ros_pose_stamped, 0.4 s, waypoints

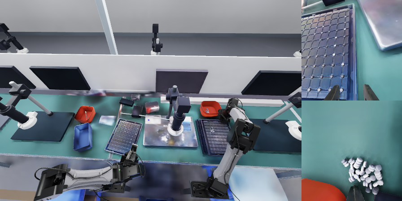R 486 -509 16, 33 -14 -93, -94 1 -33, 0. L 172 170 56, 80 -4 -60, -20 -96 -21, 33. Camera -44 27 890, 62 4 -78, 5 -100 -1
right_pose: {position: {x: 0.4864, y: -0.5092, z: 0.0165}, orientation: {x: -0.684, y: 0.706, z: -0.167, w: 0.072}}
right_gripper: {position: 0.0000}
left_pose: {position: {x: 0.1718, y: 0.1696, z: 0.0564}, orientation: {x: -0.884, y: 0.138, z: -0.444, w: 0.050}}
left_gripper: {position: 0.0328}

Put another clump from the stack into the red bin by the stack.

right_pose: {position: {x: 0.4835, y: -0.5403, z: 0.0203}, orientation: {x: -0.689, y: 0.704, z: -0.158, w: 0.066}}
left_gripper: {position: 0.0336}
